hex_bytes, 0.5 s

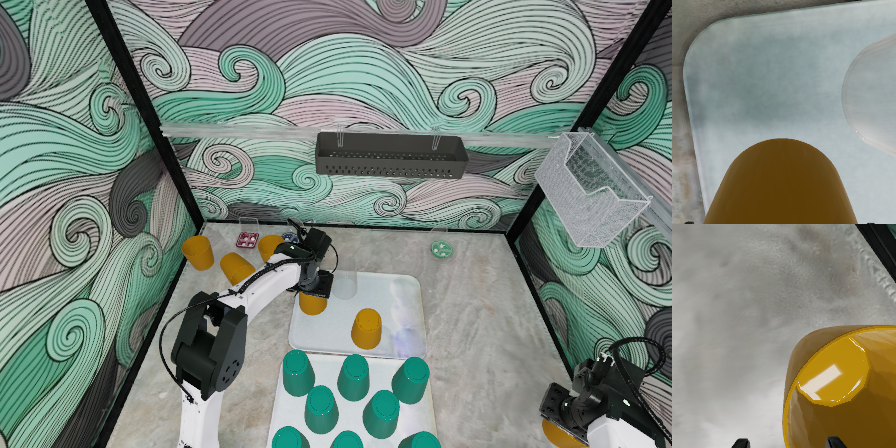R 477 755 171, 23 95 22, 78 -5 -63, 35. L -59 775 490, 8 94 33, 98 0 -21, 72. Camera 852, 1 72 69, 100 -1 0

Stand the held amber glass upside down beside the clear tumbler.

7F27FB9698097E080CDD580E8057D67F4803803108
